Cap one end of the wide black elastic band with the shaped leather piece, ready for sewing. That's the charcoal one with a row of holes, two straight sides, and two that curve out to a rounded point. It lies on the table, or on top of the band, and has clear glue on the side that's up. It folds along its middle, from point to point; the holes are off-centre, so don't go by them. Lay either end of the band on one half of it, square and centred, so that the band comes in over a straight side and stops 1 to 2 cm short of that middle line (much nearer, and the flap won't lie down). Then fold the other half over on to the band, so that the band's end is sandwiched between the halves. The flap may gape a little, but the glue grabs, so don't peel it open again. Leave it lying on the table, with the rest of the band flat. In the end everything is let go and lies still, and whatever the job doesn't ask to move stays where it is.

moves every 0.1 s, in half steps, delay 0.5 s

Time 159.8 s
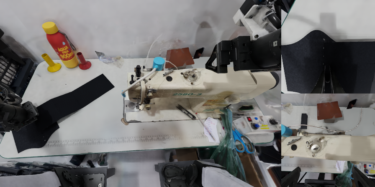C560 R557558308496587549600500508092 L392630291484597519576500565009

L518530486493502491492
L511516494498502495492
L505506498
hold
hold
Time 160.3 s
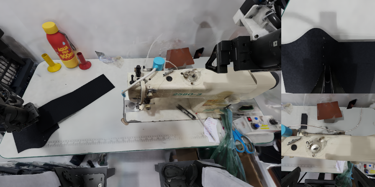C560 R557558308496587549600500508092 L393633290486598517576500565009

hold
hold
hold
L500500500500500500522
L500500500500500500522
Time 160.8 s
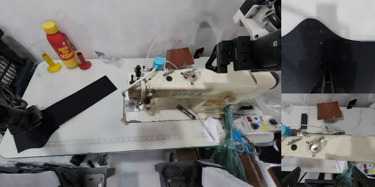C560 R557558308496587549600500508092 L394634289488598516576499564009

L500500500500500500515
hold
hold
hold
L498478499
L496456499
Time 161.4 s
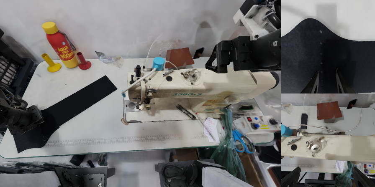C560 R557558308496587549600500508092 L394634289488598516577498564030

L472438485491500495500
L438416482488502491500
L398430465488504493500
L383464442485506490500
L399492439488510493500
L416502450496512500500
L449496478500512504500
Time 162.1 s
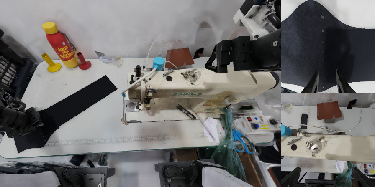C560 R557558308496587549600500508092 L394628283497600507575498566030

L471490493500510504500
L481486505500508506500
L485486505498506506500
L485486505
L484486507
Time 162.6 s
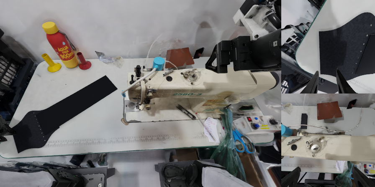C560 R557558308496587549600500508092 L377627271504600501575496566030

L487490506
L495496502
hold
hold
hold
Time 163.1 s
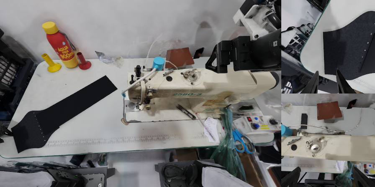C560 R557558308496587549600500508092 L375626272503600501577497564030

hold
hold
hold
L506518502
L507536503
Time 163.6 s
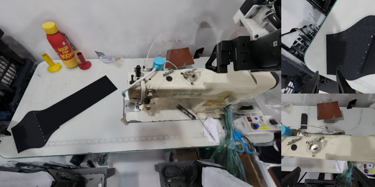C560 R557558308496587549600500508092 L374626272502600501577498564030

L513550501
L524560494498498493500
L526550495497498492500
L523540496498498493500
L520528497
L519524495
L519520495
L519518496
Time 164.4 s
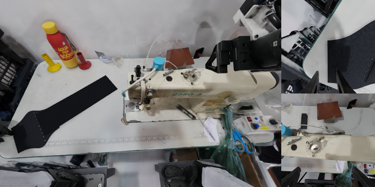C560 R557558308496587549600500508092 L373632272500600501577499564030

L519516496
L519516496
L519516496
L519516496
L516512498
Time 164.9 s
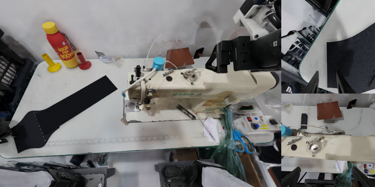C560 R557558308496587549600500508092 L373634273500600501577499564030

L509506499
L504502500
hold
hold
L502500501500500500471
L501500503500500500471
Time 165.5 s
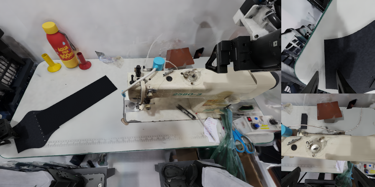C560 R557558308496587549600500508092 L375636272502600500577498564030

L500498500500500500491
L500498500500500500492
L500498500500500500492
hold
hold
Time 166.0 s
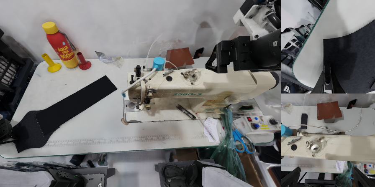C560 R557558308496587549600500508092 L375636272502600500577498564009

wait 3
L501478503499500502492
L503458503499500504492
L503440510496500509492
L495422517498500516492
L490412526497498525492
L492412527494498528492
L498420527491496529492
L502426529491494529492
L508434529494494528492
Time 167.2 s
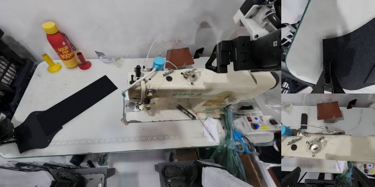C560 R557558308496587549600500508092 L380632272506600497577498564009

L509438531494494526492
L513446533497492525492
L512454535497492525492
L515464534497492525492
L516468536497492525492
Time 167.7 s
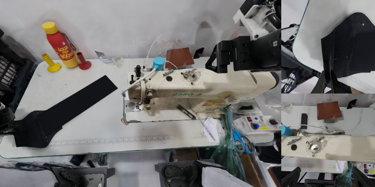C560 R557558308496587549600500508092 L385622278496599490578510562009

L517478534498494523492
L515484534498494523492
L516496532496494522492
L517506528491492522492
L507506516493492519492
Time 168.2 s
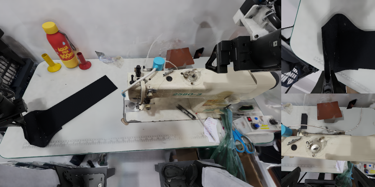C560 R557558308496587549600500508092 L393619284488598483577520561009

L494504504495492513492
L486496497498494510492
L486496497499496508492
L488498498497498507492
L488498498498498506492
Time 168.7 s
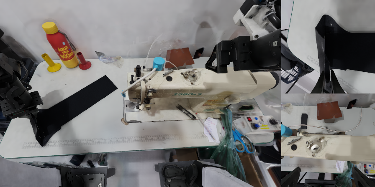C560 R557558308496587549600500508092 L400620291479596479575529560009

L489498500
L493500502
L495498502
L495498502
L497498503
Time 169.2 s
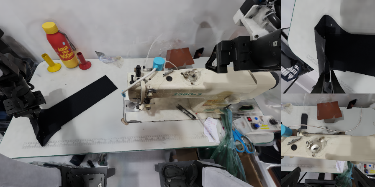C560 R557558308496587549600500508092 L399619291477595478572532562009

L499498504
L499498504
L499496504
L499498504
L499498504
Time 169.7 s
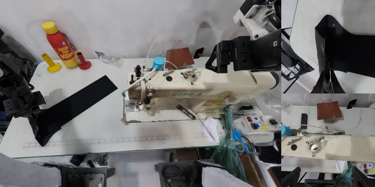C560 R557558308496587549600500508092 L398619291476594478572533562009

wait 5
L500500500500496500492
L499500497500492500492
L499500497500486500492
L500500494500480500492
L501500492500480500492
L500500489499480497492
L499500491499484497492
L500502494499488497492
L503502493501492498492
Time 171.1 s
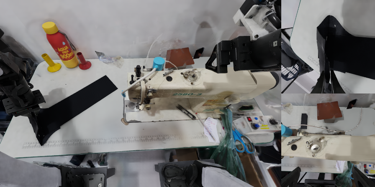C560 R557558308496587549600500508092 L398619292476594478568533565009

L503500493
L504500491
L504500491
L503500493
L503500493
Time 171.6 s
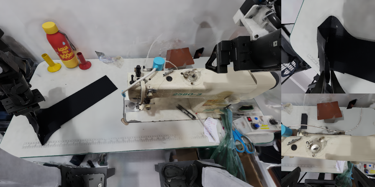C560 R557558308496587549600500508092 L397619292477594476563533570009

L502500494
L502500494
L501500496
L501500496
L501500496
